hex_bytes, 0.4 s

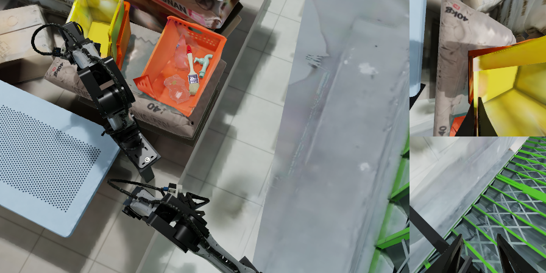R -4 1346 273, 87 43 23, 25 -80 54, 55. L -381 1249 763, -9 88 47, 16 -45 88, 4. Camera 1429, 0 93 36, 100 0 0

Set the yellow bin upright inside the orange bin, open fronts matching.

8008008008008008006737ED7E380681A7F37F5FFF
